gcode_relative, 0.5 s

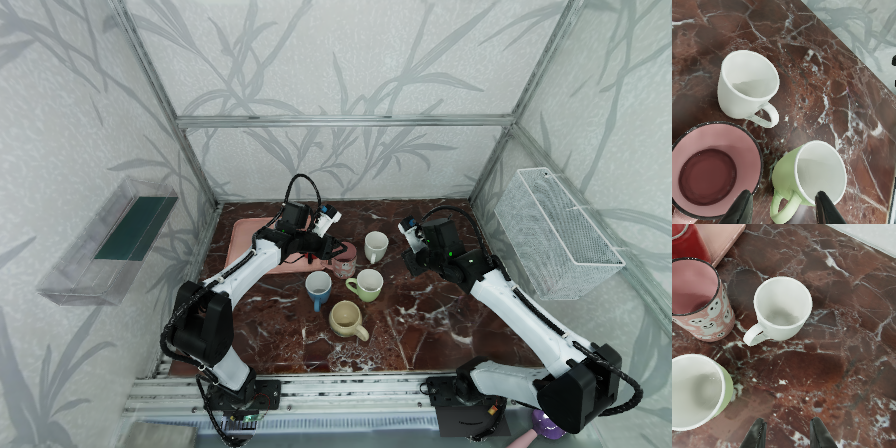R 317 -165 218, 63 25 -73, 46 -88 10, 23. L 355 34 205, 25 -79 -56, -72 -54 44, 35. Camera -128 51 889, 64 -1 -77, -2 -100 0

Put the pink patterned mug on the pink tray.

T1 G91 G1 X10.6 Y-16.7 Z9.4 A3.2 B-1.3 C-2.6 S23.7
T2 G91 G1 X0.7 Y-29.1 Z-18.1 A17.9 B-12.1 C-12.8 S34.4
